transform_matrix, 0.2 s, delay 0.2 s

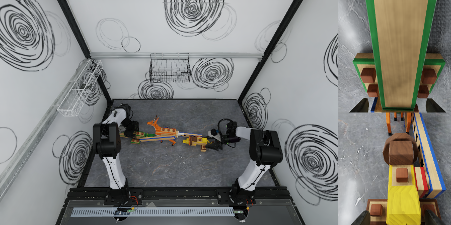R 304 -191 56, 8 86 -50, 99 -11 -3, 61. L 367 285 52, -4 -25 -97, 99 -13 -1, 63. Camera -126 65 886, 64 -1 -77, 0 -100 1
right matrix: 0.086 0.993 0.080 0.304 0.498 -0.113 0.860 -0.191 0.863 -0.034 -0.505 0.056; gripper: 0.061
left matrix: 0.127 0.991 -0.043 0.367 0.960 -0.133 -0.247 0.285 -0.251 -0.010 -0.968 0.052; gripper: 0.063

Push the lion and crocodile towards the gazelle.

right matrix: 0.056 0.993 0.108 0.309 0.499 -0.122 0.858 -0.191 0.865 0.006 -0.502 0.063; gripper: 0.063
left matrix: 0.127 0.991 -0.041 0.366 0.959 -0.133 -0.251 0.284 -0.255 -0.008 -0.967 0.051
